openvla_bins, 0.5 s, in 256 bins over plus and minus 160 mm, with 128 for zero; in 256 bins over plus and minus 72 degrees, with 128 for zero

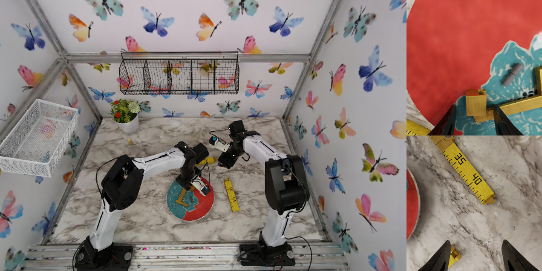R 94 115 932, -35 43 83, 52 -65 56, 61. L -58 229 911, 5 66 75, -65 59 -48, 48. Camera 884, 0 -63 -77

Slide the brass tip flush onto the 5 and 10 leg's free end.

128 128 128 128 128 128 171 127 129 128 128 128 128 90
